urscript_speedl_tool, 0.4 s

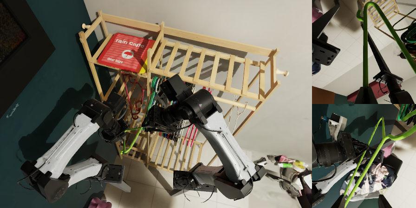R -16 569 247, -64 76 -1, 76 64 -6, 44. L -133 720 254, 27 96 -8, 81 -18 56, 6. Camera 921, 1 86 51, 100 -1 0

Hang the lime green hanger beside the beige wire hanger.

speedl(in_tool([-0.001, 0.002, 0.021, 0.00, 0.00, 0.18]), a=5) # right
rq_move(135) # right
speedl(in_tool([-0.008, -0.002, 0.002, 0.02, -0.02, 0.02]), a=5) # left
rq_move(255) # left
